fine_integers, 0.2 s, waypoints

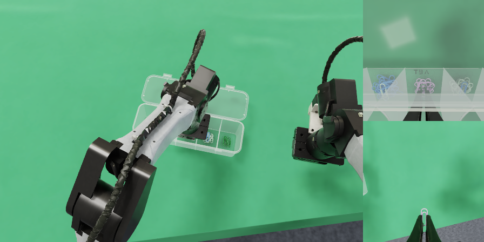R 253 -278 108, 15 -6 -99, -31 -95 0, 7. L 368 -21 28, 14 -4 -99, -33 -95 -1, 7. Camera 63 33 797, 40 -5 -91, -12 -99 0
25282,-27825,10827,30618,-4939,2509,690,36808,-2088,2784,30756,-5150,2203,699

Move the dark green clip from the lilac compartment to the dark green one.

25256,-27815,10813,30588,-4913,2552,0,36975,-2291,8176,30593,-5168,2283,0
